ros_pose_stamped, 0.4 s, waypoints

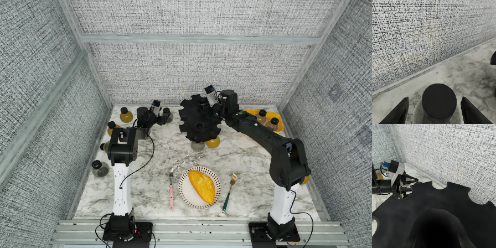R 518 -17 252, 69 61 -39, 66 -75 -1, 38. L 618 194 97, 80 -56 -21, -58 -82 1, 67. Camera -126 66 888, 63 0 -77, 0 -100 0
right_pose: {position: {x: 0.5183, y: -0.0166, z: 0.2520}, orientation: {x: -0.781, y: -0.288, z: -0.517, w: 0.200}}
right_gripper: {position: 0.0376}
left_pose: {position: {x: 0.6179, y: 0.1944, z: 0.0969}, orientation: {x: 0.742, y: -0.232, z: 0.599, w: 0.194}}
left_gripper: {position: 0.0668}

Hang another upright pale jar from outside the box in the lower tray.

right_pose: {position: {x: 0.5183, y: -0.0166, z: 0.2520}, orientation: {x: -0.781, y: -0.289, z: -0.517, w: 0.200}}
right_gripper: {position: 0.0316}
left_pose: {position: {x: 0.6222, y: 0.1900, z: 0.0983}, orientation: {x: 0.736, y: -0.226, z: 0.610, w: 0.188}}
left_gripper: {position: 0.0676}
